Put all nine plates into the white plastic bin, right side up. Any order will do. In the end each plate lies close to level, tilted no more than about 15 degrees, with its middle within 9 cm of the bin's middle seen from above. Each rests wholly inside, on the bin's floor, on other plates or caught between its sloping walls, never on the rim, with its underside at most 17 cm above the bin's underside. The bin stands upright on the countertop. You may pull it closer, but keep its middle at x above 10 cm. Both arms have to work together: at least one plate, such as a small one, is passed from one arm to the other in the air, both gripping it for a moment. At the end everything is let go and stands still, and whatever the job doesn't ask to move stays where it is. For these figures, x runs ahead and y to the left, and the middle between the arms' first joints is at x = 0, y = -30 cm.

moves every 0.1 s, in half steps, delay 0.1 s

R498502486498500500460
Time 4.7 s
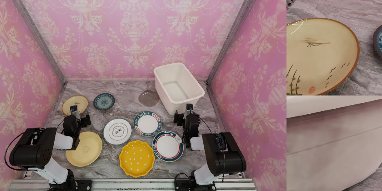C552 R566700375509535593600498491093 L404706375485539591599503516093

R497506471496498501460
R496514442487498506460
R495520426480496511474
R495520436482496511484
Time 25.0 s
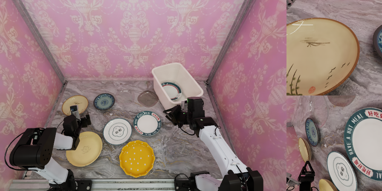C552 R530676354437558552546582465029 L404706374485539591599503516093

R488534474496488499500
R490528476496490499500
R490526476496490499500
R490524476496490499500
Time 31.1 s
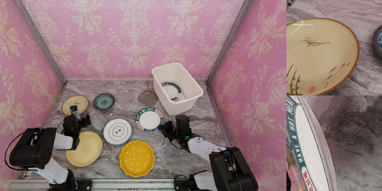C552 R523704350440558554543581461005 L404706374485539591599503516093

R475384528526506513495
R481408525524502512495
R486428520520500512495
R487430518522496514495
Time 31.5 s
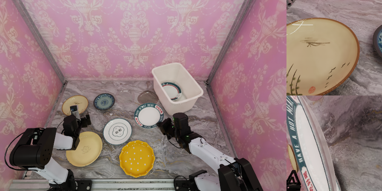C552 R522697351443558559543581461005 L404706374485539591599503516093

R482424521524494514495
R480418523527494517495
R480422523525494517495
R483436517522494514495
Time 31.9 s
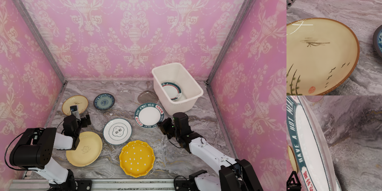C552 R522694351443557560542582462005 L404706374485539591599503516093

R487458514517496509495
R492478509511498506495
R497492506506500503495
hold
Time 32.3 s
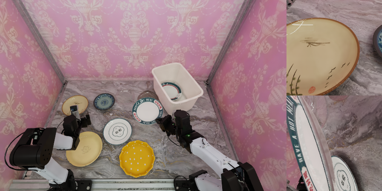C552 R520688353439549562538587469005 L404706374485539591599503516093

hold
R502506498
R502508498
R502508498
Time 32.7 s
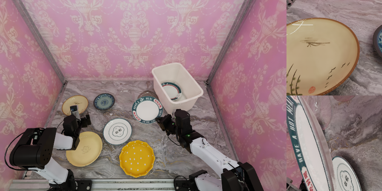C552 R519687353438547563537588471005 L404706374485539591599503516093

R502508498
R502508498
R502508498
R502508498
R502508498
R502508498
R502508498
R502508498
R502508498
R502506498
R500504498
R500504498
R500504498
hold
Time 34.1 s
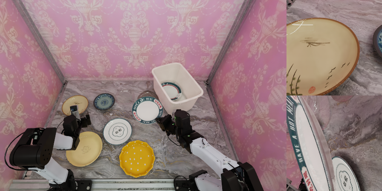C552 R520687353439548563538588470005 L404706374485539591599503516093

hold
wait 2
R505492505493510495495
R510484512485520491495
R509450530484528489495
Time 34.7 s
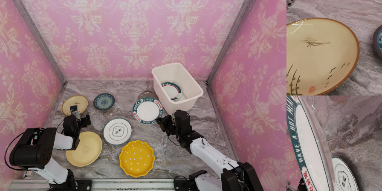C552 R520689353441550563538586467005 L404706374485539591599503516093

R506410548487534492495
R515396566489538494495
R528408572485540493495
R544436573479542494495
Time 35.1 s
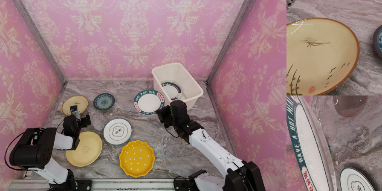C552 R520674361451554568535584458005 L404706374485539591599503516093

R551454570475542494495
R559466567474540495495
R564468566476538496495
R548480541483528495495
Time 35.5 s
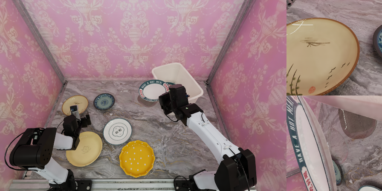C552 R526665375467563570526578443005 L404706374485539591599503516093

R544482538483526495495
R546484541483526495495
R551480556483526495495
R561480559483528495495
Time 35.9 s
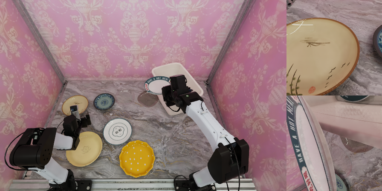C552 R530663382474568569521574436005 L404706374485539591599503516093

R561486555483526495495
R556492552481524495495
R554498552483518495495
R551500556485514495495
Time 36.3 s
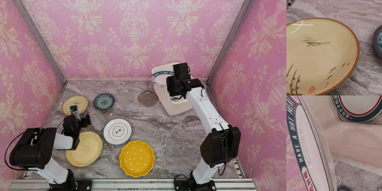C552 R538660394482572567513569429005 L404706374485539591599503516093

R555504558489508496495
R554506562492504497495
R537506541
R530504536498496498495
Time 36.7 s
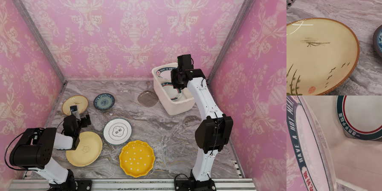C552 R546660405487575565509567426005 L404706374485539591599503516093

R527500533500496498495
R522502534504496499495
R523510530
R515522521
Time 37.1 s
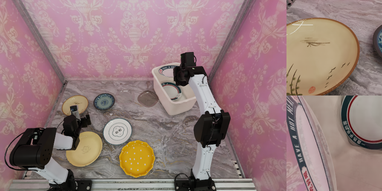C552 R551662411487575565508566426005 L404706374485539591599503516093

R507530519505496497495
R501550518505496497495
R501566516
R501568516
